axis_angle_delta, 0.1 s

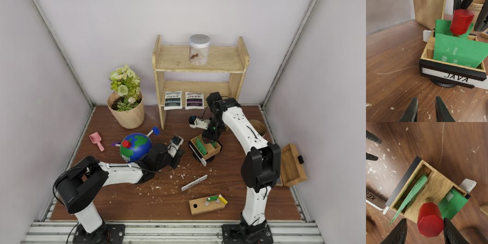R 378 -159 161, 11 20 -97, 92 -40 2, 47. L 337 -30 102, 65 -62 -44, -69 -72 0, 25. Camera -125 -42 883, 64 0 -77, 0 -100 0

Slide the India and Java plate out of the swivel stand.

right position: 0.6 0.4 -0.8; rotation: 0.14 0.09 0.99 10.0; gripper: 4.8
left position: 0.0 0.0 0.0; gripper: 2.6
